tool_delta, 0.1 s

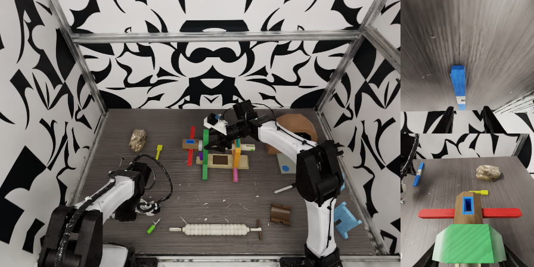R 26 710 543, -86 50 4, 5 0 100, 64. L -285 833 299, -42 91 -6, 8 -2 -100, 34. Camera 882, 0 78 63, 100 0 0

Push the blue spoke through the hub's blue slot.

R501498501500500500486 L502490517503500500501
